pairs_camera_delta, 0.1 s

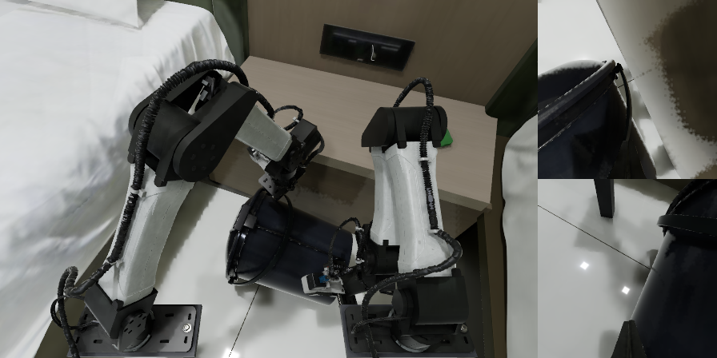R 108 274 688, -73 45 52, -14 -84 52, 0. L 32 17 771, 0 28 96, 73 -66 20, 0. Camera 914, -1 -60 -80

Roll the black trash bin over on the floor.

R: position x=+5 y=+0 z=+8 rotation rx=+3.4 ry=+0.7 rz=-2.3 | L: position x=+22 y=+18 z=+19 rotation rx=+3.0 ry=+0.1 rz=+4.3
